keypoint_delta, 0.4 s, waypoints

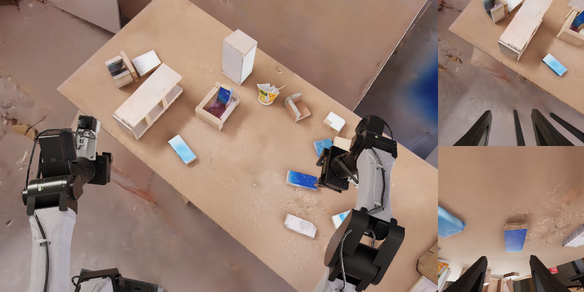R 274 996 298, -33 94 8, -24 0 -97, 56. L -285 855 295, 7 83 56, 99 0 -12, 52. Camera 1060, 0 93 36, 100 0 0

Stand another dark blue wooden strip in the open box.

R499541493500501499497497491 L500500500504500500496500501
